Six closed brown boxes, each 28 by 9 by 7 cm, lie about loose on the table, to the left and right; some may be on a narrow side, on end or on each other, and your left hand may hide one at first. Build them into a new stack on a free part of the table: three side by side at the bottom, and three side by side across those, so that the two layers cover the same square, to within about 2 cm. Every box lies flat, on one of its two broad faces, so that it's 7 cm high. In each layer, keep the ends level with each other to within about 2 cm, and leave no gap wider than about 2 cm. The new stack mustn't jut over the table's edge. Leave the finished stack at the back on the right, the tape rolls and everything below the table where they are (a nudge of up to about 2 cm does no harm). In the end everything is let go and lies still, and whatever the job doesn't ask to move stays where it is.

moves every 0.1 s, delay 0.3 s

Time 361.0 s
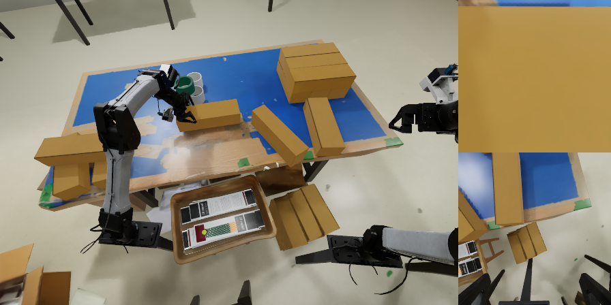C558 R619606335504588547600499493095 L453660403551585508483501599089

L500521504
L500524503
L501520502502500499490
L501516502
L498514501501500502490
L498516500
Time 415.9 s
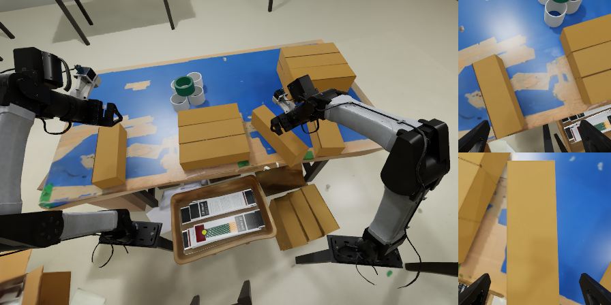C558 R547650377475587543585499552095 L400606352502585553599505489094

L500509496492498495500
L501510496492499495500
L503512495492500495500
L506513495491501495500
L508513495491502495500
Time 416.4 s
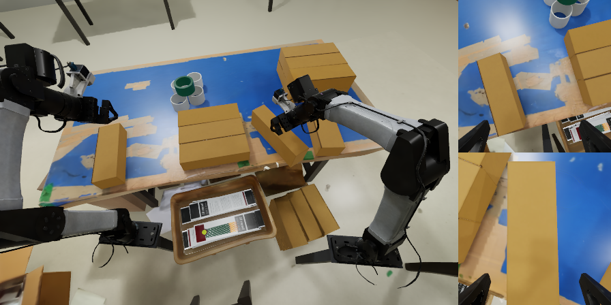C558 R547650378475587543585499552095 L397604352500585553600504494094

L508513495491502495500
L508514495492502495500
L508514495492502495500
L507512496493501495500
L505510497494501497500
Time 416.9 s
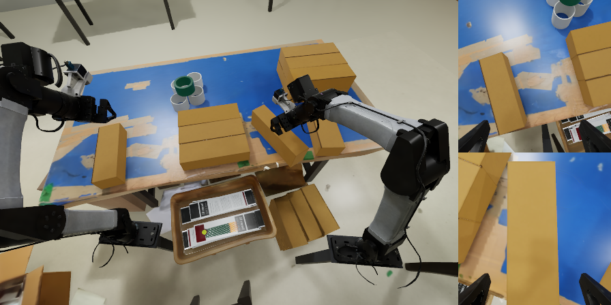C558 R547650378475587543585499552095 L397604352501585552600503494094

L503506497497501498500
L502502498
hold
hold
hold
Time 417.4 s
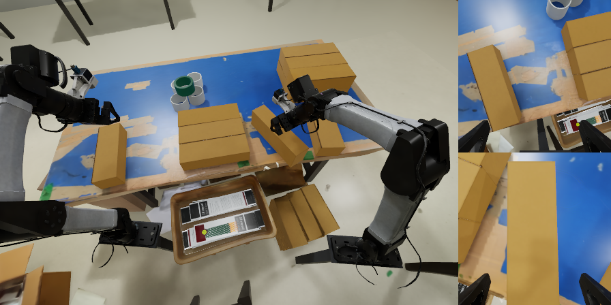C558 R547650378475587543585499552095 L398607351505588547600499493094

R497507502501499501500
R495514505503499502500
R495528504502499502500
R497540502
R498542501
R499539500500500500500
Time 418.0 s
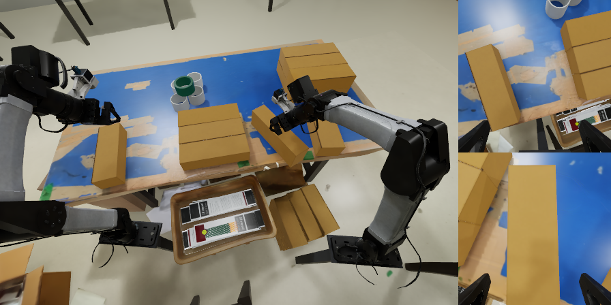C558 R546655378473586544585499553095 L399607351505588547600498493094

R499522500500500500500
R499508501
R499500501501500500460
R499500500501500500460
R500501499500500500476
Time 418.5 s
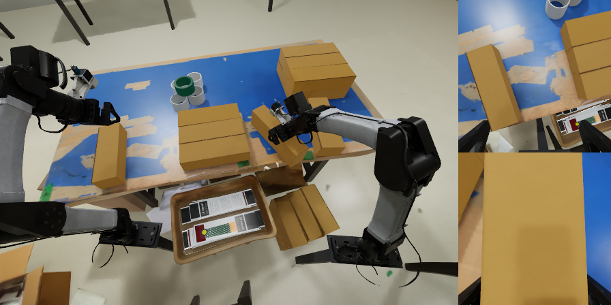C558 R546666377474587542585500553095 L399607350505588547600498493094

R500501500500500500488
R500501500500500500488
R500501500500500500488
R502493497499500499490
R503485493497500498490
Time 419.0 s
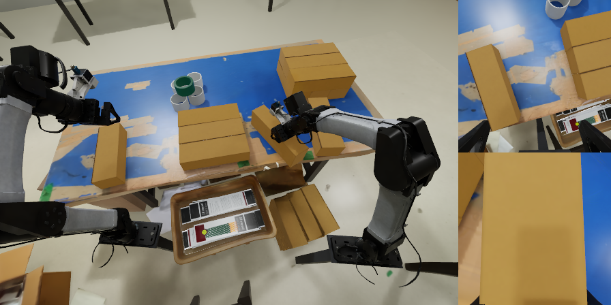C558 R546666377474587542585500553065 L399607351505588547600498493094

R502468496499500499490
R500453499500500500490
R500455501
R498460504505500502490
R497466506506500503490
R497468506507500503490
R496467508508500503490
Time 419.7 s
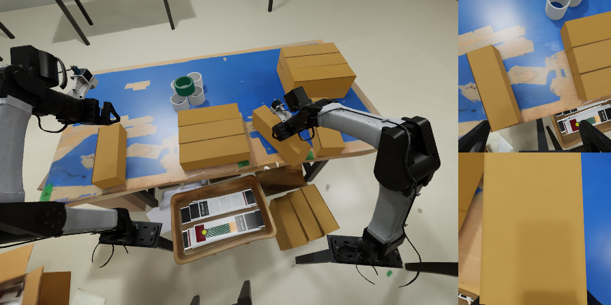C558 R547662375476590537585501553065 L399607351505588547600499493094

R495466510509500504490
R495466510509500504490
R496469509508500504490
R497478507506500503490
R498491504503500501490
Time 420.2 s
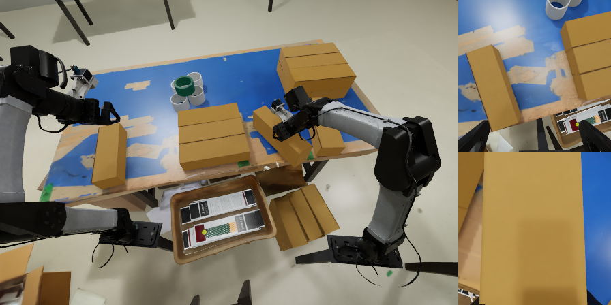C558 R547658376475589539585500553065 L398607351505588547600499493094

R499503502
R500508500
R500508500
R500508500
R500507500
